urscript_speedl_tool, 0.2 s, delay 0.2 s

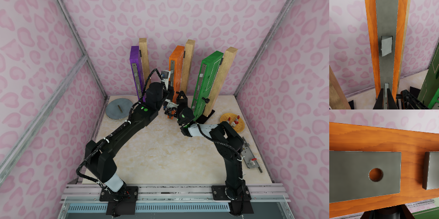R 108 611 619, 5 -25 97, -11 -96 -24, 30. L 23 480 566, 37 8 93, 93 0 -37, 4. Camera 883, 0 78 63, 100 0 0

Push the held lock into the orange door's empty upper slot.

speedl(in_tool([0.000, 0.000, 0.000, 0.00, 0.00, 0.00]), a=5) # right
rq_move(255) # right
speedl(in_tool([0.006, -0.002, 0.000, 0.00, 0.00, 0.00]), a=5) # left
rq_move(241) # left
